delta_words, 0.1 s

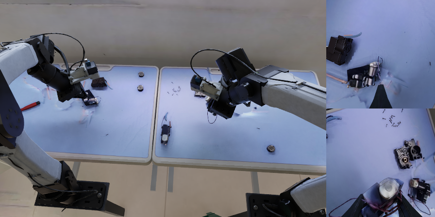R 136 640 361, -27 92 30, 44 -16 88, 49. L -295 651 409, 37 93 7, 40 -10 -91, 0. Camera 727, -4 88 48, 100 4 0

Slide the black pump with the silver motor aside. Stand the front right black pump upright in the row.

R left 27 down 10 near 30 cw 4 tipleft 9 close 7
